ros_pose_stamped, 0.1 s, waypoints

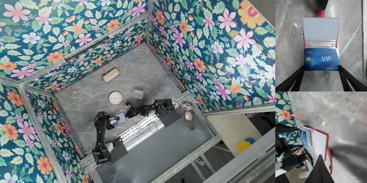R 154 49 35, 16 77 -62, -12 -61 -79, 0. L 184 190 51, -7 -27 -96, -98 21 1, 85. Camera 51 -19 1388, 18 -12 -98, -54 -84 0
right_pose: {position: {x: 0.1539, y: 0.0493, z: 0.0351}, orientation: {x: -0.895, y: 0.089, z: -0.047, w: 0.435}}
right_gripper: {position: 0.0000}
left_pose: {position: {x: 0.1838, y: 0.1904, z: 0.0513}, orientation: {x: 0.621, y: -0.771, z: 0.087, w: 0.113}}
left_gripper: {position: 0.0848}

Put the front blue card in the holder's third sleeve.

right_pose: {position: {x: 0.1535, y: 0.0504, z: 0.0349}, orientation: {x: -0.894, y: 0.089, z: -0.041, w: 0.437}}
left_pose: {position: {x: 0.1862, y: 0.1926, z: 0.0522}, orientation: {x: 0.625, y: -0.769, z: 0.088, w: 0.101}}
left_gripper: {position: 0.0798}
